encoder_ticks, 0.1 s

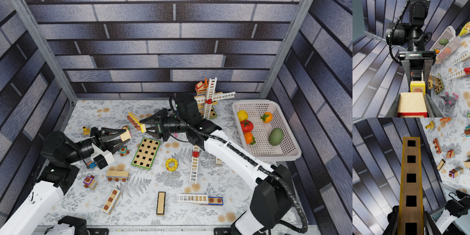R joints 36 90 79 -10 -41 98, 308 56 312, 18 94 -27, -42 -18 -89, 31. L joints -11 52 40 20 57 60, 242 111 342, 36 -93 7, -37 -20 -91, 31. Camera -120 -59 874, 64 0 -77, 0 -100 0
2460,3068,2944,1936,1583,3160,31,1919,2644,2498,2277,2699,2726,31

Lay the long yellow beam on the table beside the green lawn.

2463,3064,2939,1931,1542,3145,0,1918,2646,2485,2257,2704,2721,0
